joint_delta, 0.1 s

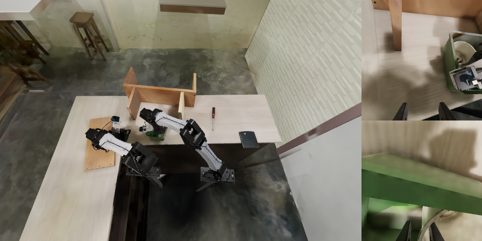R joints 60 134 114 -64 8 -45, 261 170 371, 16 1 -99, 96 24 16, 22. L joints 66 65 45 -62 49 64, 190 346 479, 72 -22 -66, -12 -97 20, 37. Camera -170 6 1317, 48 2 -88, 7 -100 2

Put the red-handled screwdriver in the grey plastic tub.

R504488550426502509501 L500500500500500500501
